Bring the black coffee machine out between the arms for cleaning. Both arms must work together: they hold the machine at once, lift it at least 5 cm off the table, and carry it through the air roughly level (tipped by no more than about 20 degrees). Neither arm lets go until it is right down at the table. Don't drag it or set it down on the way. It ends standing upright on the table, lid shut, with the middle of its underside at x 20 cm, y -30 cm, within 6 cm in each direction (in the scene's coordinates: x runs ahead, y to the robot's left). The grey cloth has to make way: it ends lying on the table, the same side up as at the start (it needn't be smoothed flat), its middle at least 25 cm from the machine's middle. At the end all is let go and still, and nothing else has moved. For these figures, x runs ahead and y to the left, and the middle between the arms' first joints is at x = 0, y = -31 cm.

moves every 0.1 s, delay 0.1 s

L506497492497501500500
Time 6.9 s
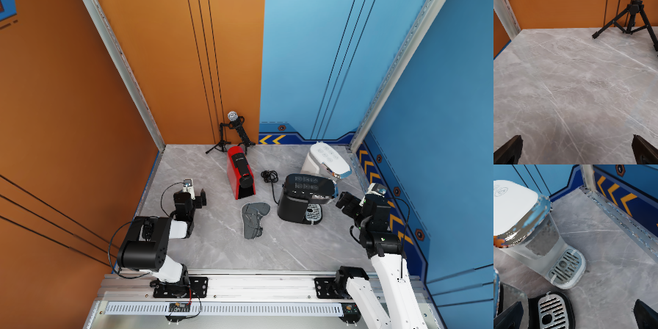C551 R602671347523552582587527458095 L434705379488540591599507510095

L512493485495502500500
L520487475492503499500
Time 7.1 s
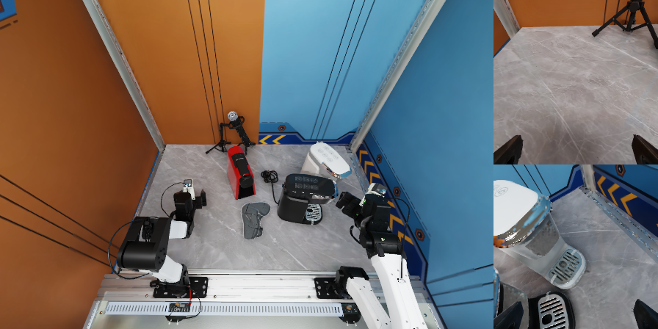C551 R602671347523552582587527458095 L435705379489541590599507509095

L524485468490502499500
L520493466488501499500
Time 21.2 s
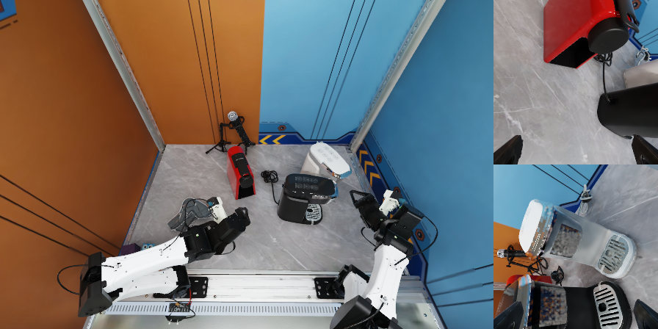C551 R604672348480537591555581479095 L492679336527556578578439517095

R493501499503496510500 L534481504509494482500
R493501499503495510500 L533480504509493481500
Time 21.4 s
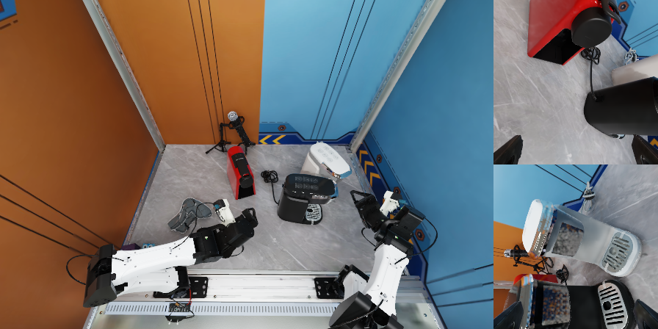C551 R604672348478535591552583481095 L498679335529553580575436516095

R493500499503495511500 L535480503509492479500
R494500499504495513500 L544482499509493478500
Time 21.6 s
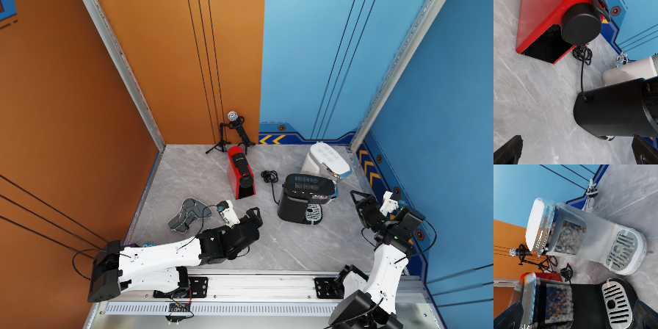C551 R604672348475532591548586483095 L504677335531548582569429515095

R494502499503496511500 L531485501507494482500
R494501498503496511500 L531483501507493480500
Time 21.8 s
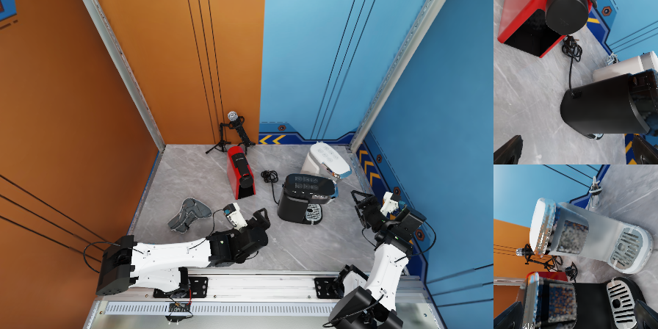C551 R604673348472530591545588484095 L510678334532545583565425515095

R494499498503496511500 L533481501507493479500
R494499498504496512500 L543483497507493477500
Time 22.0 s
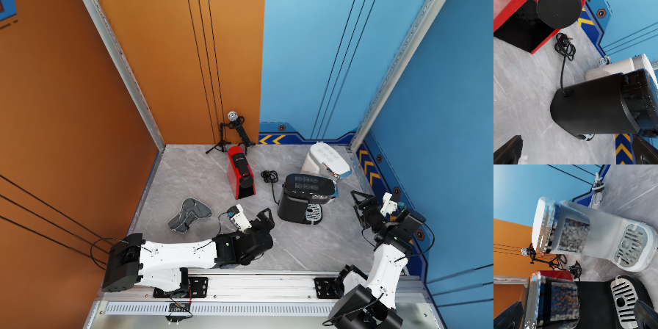C551 R603673348470528591541590486095 L514677333533540585559421514095

R494501498503495513500 L545486496507493477500
R494500498504495514500 L544485497508493476500
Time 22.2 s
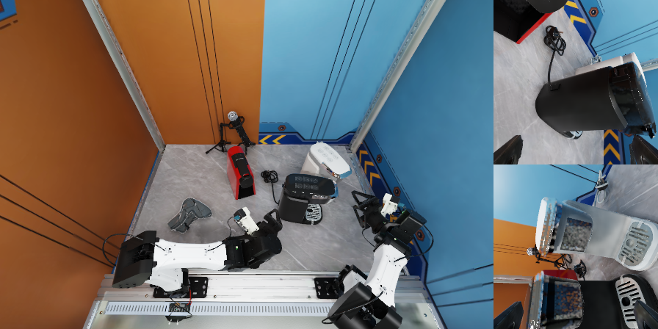C551 R603673348468525591536592488095 L522677332535535587553416513095

R494499499504495514500 L543483497508493475500
R493498498504495514500 L543483497507493475500
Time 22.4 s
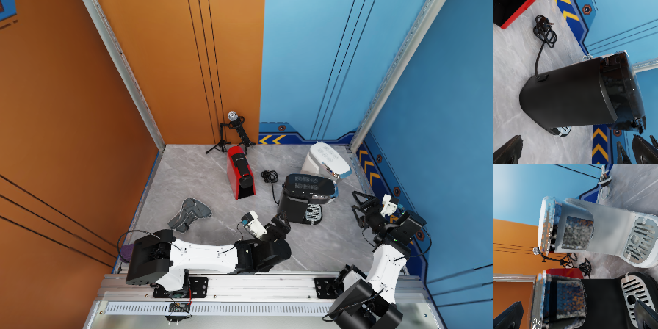C551 R603673348465522591530595489095 L529677331535530589545412511095

R494497498504494513500 L543482496507493475500
R495496498505495513500 L543482496507493475500
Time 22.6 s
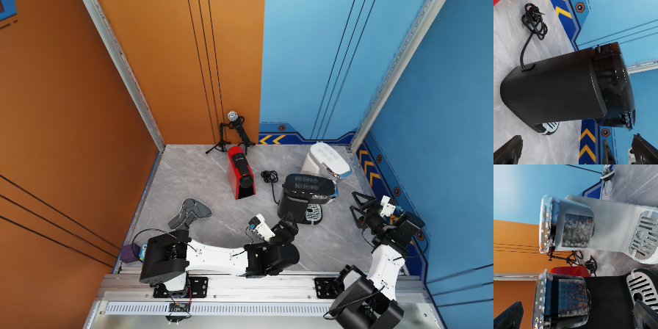C551 R602674348462518591524597491095 L536677330536524590537407509095

R494497498505495513500 L542484496507493476500
R493497498505495512500 L540485497506493477500
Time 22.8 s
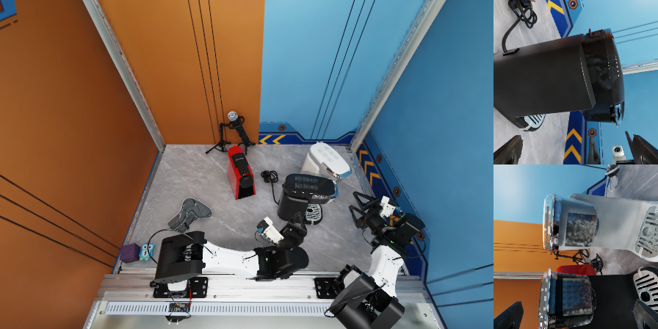C551 R602674348460514591518598493095 L544676329536517592527404507095

R495495498504495510500 L535486498506494479500
R496493499504496507500 L523487499505495484500
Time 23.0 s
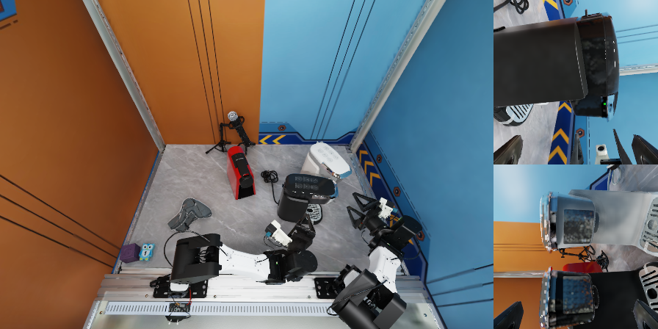C551 R601675348458510590511599494095 L552676328535511593517402505095

R494493499504496506500 L516488505504495488500
R493496499503495506500 L513490509503495491500
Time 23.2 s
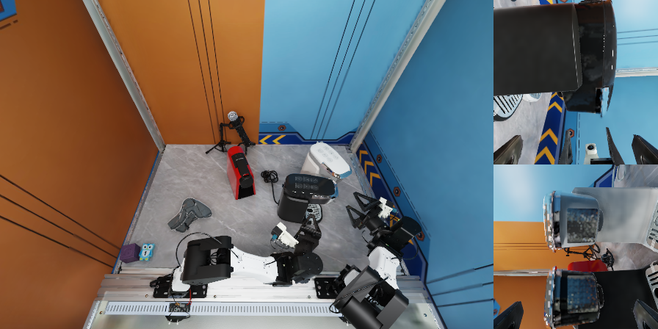C551 R601674348456507590507600496095 L556675327533507594509400504095

R492498499502495506500 L514491511503495493500
R493497499502496504500 L510496510502496495500
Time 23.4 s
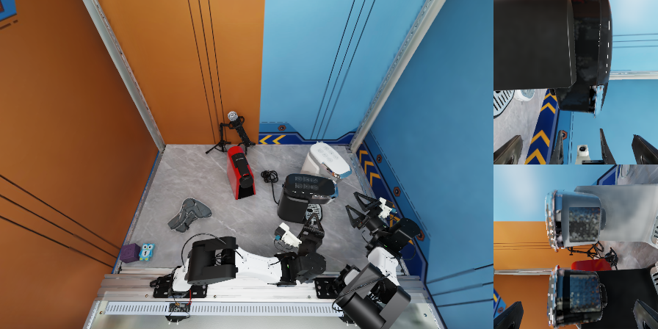C551 R601674348455504589504600497095 L559673328531504595504400503095

R491497499502496502500 L506499510502497498500
R490498500502496502500 L502500512501497499500
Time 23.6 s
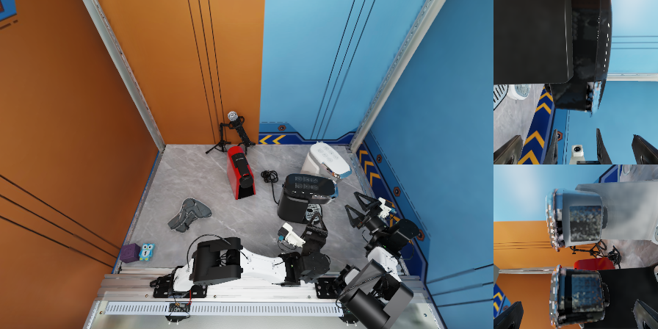C551 R600674348454503589502600498095 L561673328530502595501400502095

R490500500501496502500 L502499514501497500500
R491502500500496502500 L503499514501497500500
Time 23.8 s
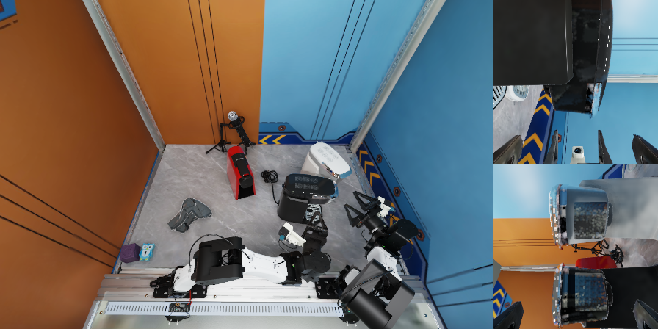C551 R599673349452501588502600499095 L561673329529502596500400502095

R491501500500497501500 L503501513
R492502500499497501500 L503503512501498501500
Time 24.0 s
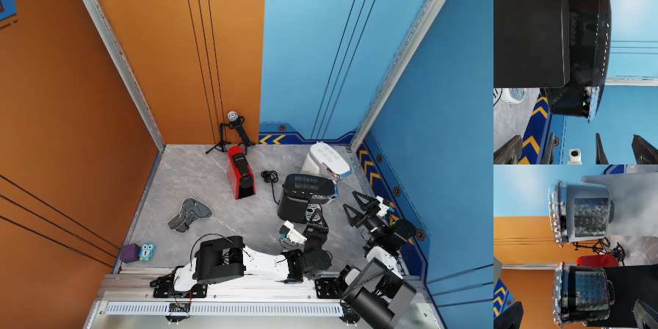C551 R598673349451501587501600500095 L562672331527501596499400502095

R493503500 L502504509
R496503500 L501503507
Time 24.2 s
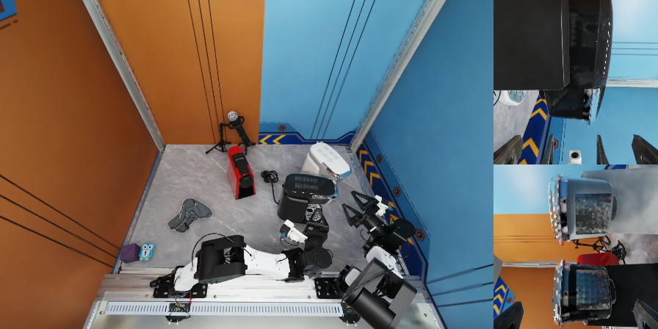C551 R597673349450500587501600500095 L562672332526501597499400501095

R497503500 L500502505
R498503499 L500501505
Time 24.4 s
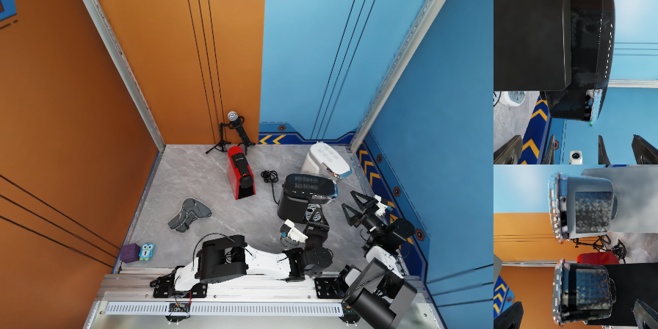C551 R597673349449500586501600500095 L562672332526501597499400501095

R498503499 L500501505
R498503499 L500501505
R498503500 L500501505
R498503500 L500501505
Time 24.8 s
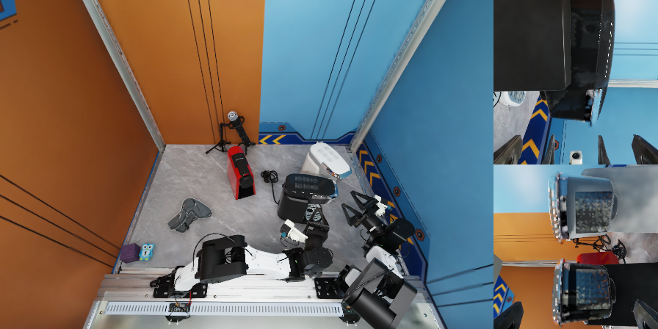C551 R597673349449500586501600500095 L562672333526501597499400501095

R498503499 L500502504
R498502499 L501502502
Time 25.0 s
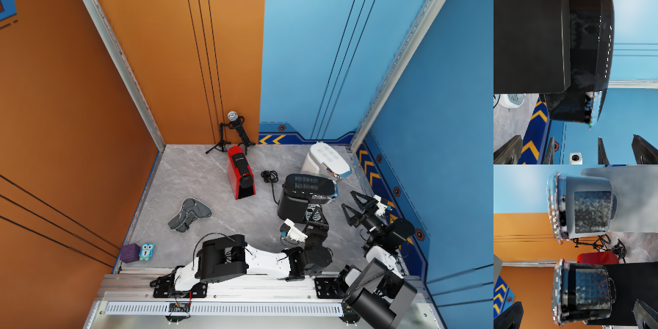C551 R597673349449501586501600500095 L562672334525501597500400501095

R498502499
R498502500
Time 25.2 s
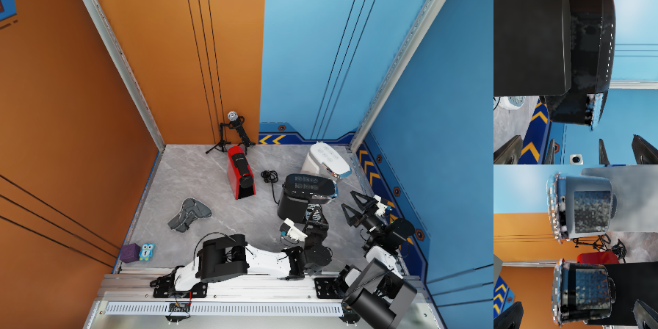C551 R597673349449501586501600500095 L562673334525501597500400501095

R499503500
R499503500
R492504502500498501500 L506503506500502502500
R487506505500496500500 L510505513499503504500
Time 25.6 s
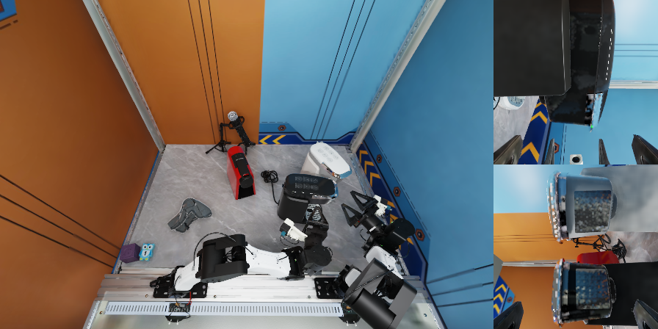C551 R596673349449501586501600500095 L562673334525501597500400501095

R484506506500494500500 L512504519499503503500
R486504507500495500500 L512504522499502503500
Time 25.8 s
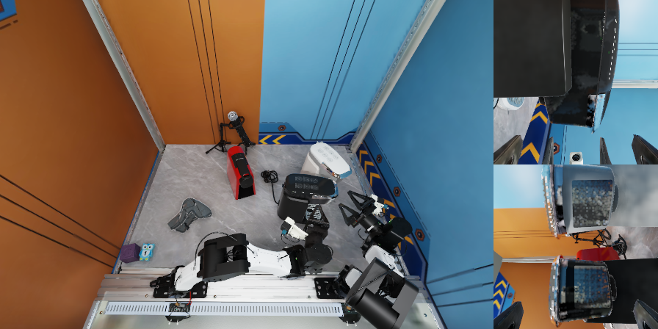C551 R593673350445501584500600499095 L563673336525501597501400501095

R488501507501496499500 L511504519
R488498507502496499500 L510504516
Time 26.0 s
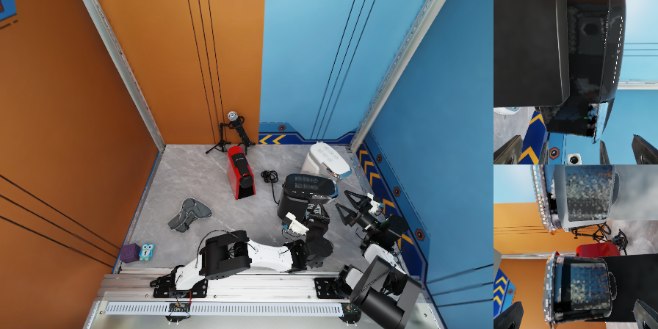C551 R591674350442501582500600499095 L565673340525501597501400501095

R489496508503496498500 L508504513
R489494508503496498500 L507503512
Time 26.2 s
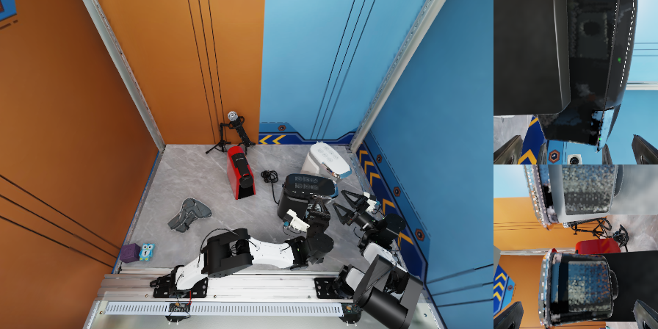C551 R588675351439501580500600499095 L566673343525501597502400501095

R489492509503495498500 L507503513
R489491509504495498500 L507503512
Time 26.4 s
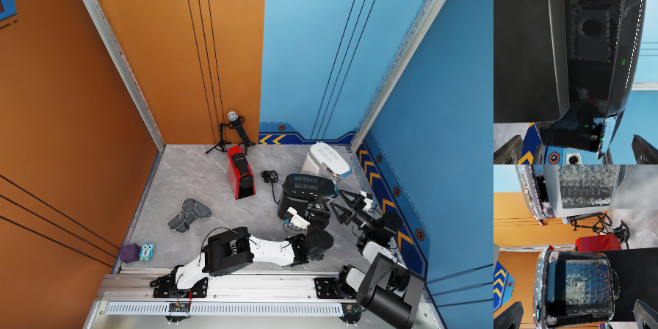C551 R586675352437501577500600499095 L566673345525501597502400501095

R489494508503495499500 L506503512499501501500
R490497506502496499500 L504502510499500501500
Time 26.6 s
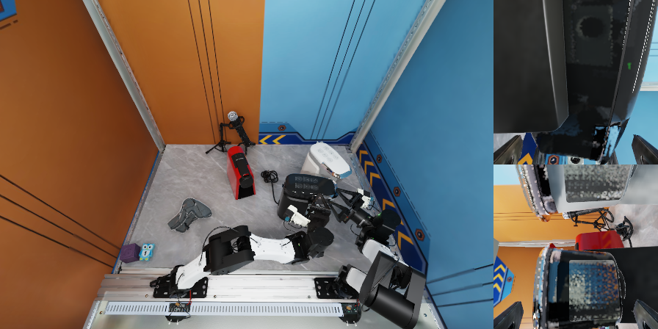C551 R584674353434500575500600500095 L567673347525501597502400501095

R491497505501497499500 L503502508
R495496505 L502502505
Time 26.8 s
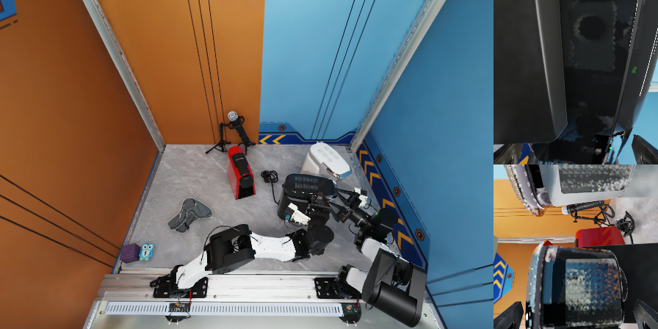C551 R582675353431500573500600500095 L567673349525501597502400501095

R496497505501499499500 L502502504499500500500
R496499504500499500500 L502502505
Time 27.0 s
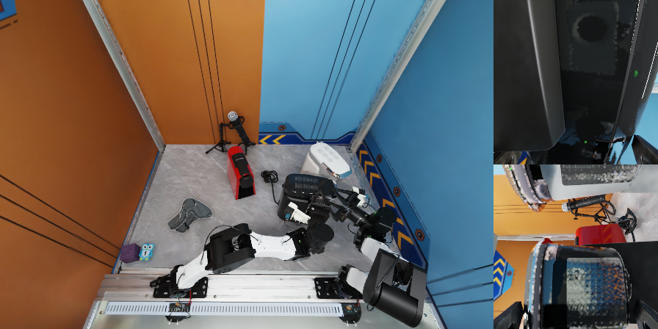C551 R580674353430500571500600500095 L567673350524501597502400501095

R494500504500498500500 L501501506500499499500
R493501504499497500500 L500501508
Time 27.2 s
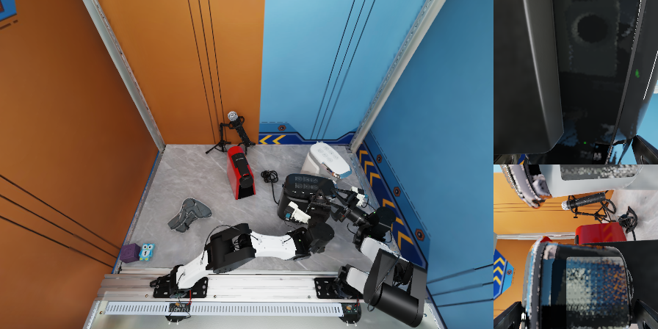C551 R579675353429500570500600499095 L568672351524501597501400501095

R496500504 L500501506
R499498504 L501500503
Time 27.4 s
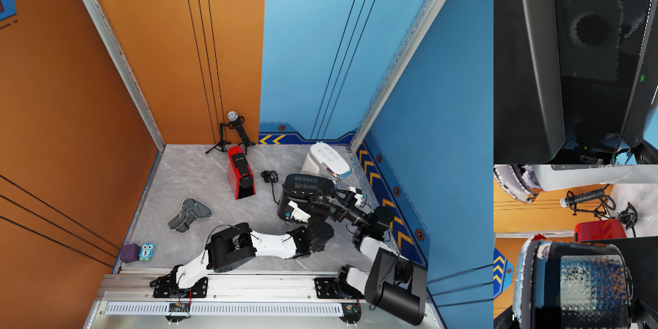C551 R578675353428501569500600499095 L568673352523501597501400501095

R501499504
R501499504 L500499502
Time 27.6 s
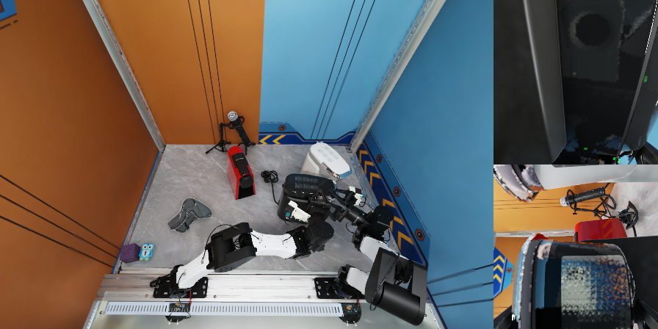C551 R578675353428501569500600499095 L568673352523501597501400501095

R501499504
R500498503
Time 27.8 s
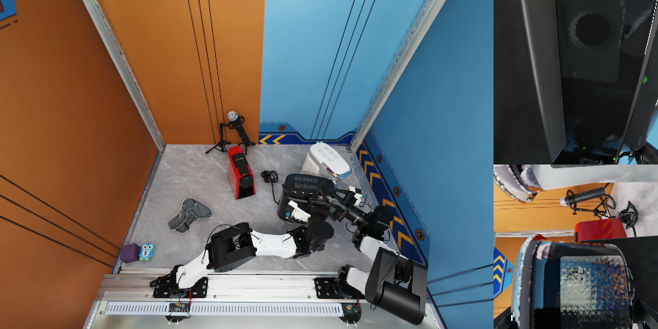C551 R578675353428501569500600498095 L568673352523501597501400501095

R500498503
R500498503
R501498503
R501498503
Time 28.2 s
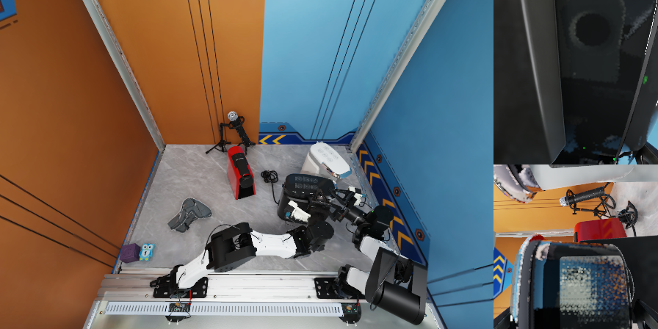C551 R578675354427501569499600498095 L568673352523501597501400501095

R501499503
R501499503
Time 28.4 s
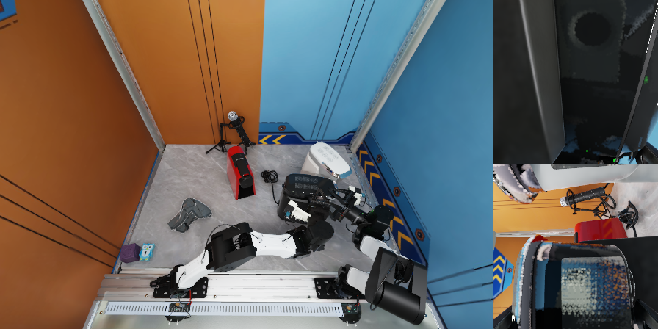C551 R578675354427501569500600498095 L568673352524501597501400501095

R501499502
R501499503
R500499502
R501499502
R501500502
R501498502501501499485 L500499500500499500488
R501497503501501499485 L500498500500499500488
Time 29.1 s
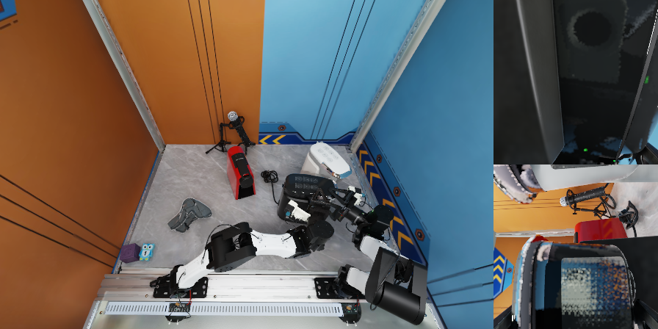C551 R578674354427501569500600499092 L568673352524501597501400501092

R501497502501501500485 L500498499500500500488
R500498501500501501492 L500496499500500500491
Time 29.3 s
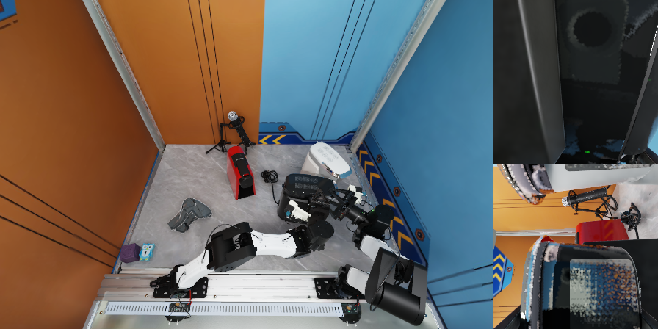C551 R578673354427500569500600500082 L568673353524501597501400501086

R500493501501501501460 L500491499501500500460
R500487501501501501460 L500485499502500501460
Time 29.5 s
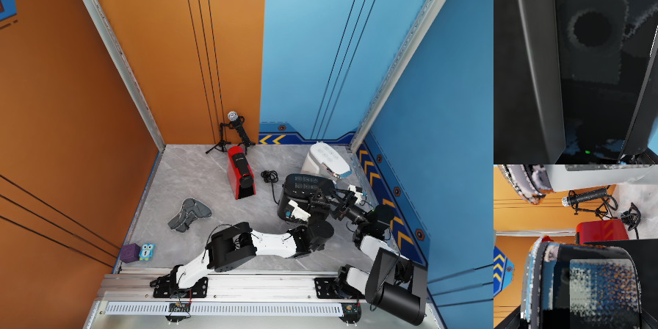C551 R578673354427500569500600500082 L568673353524501597501400501086

R500482501502501502460 L500480499503500501460
R500477502503501502490 L500474499504500501490
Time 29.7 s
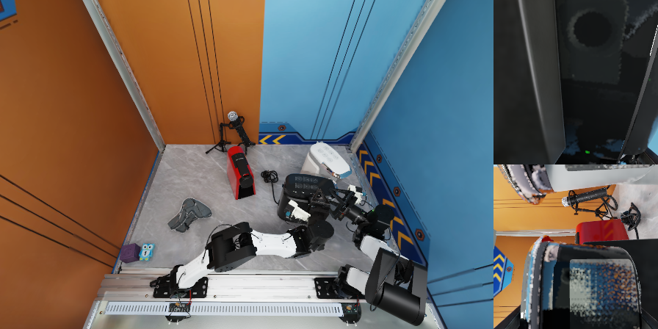C551 R578673354428500569501600500082 L568673353523501597501400501086

R500466501503500502490 L500464498504500501490
R499455499504500502490 L499453497504500501490
